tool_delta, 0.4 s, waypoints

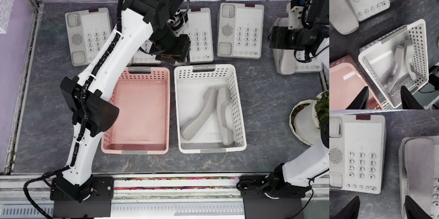R 372 678 466, -9 81 58, 99 11 2, 65. L 37 618 347, 41 91 -8, 85 -41 -32, 46. Camera 796, -1 95 30, 100 1 0

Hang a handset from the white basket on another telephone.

R420383446498458508490 L499494512501496498499
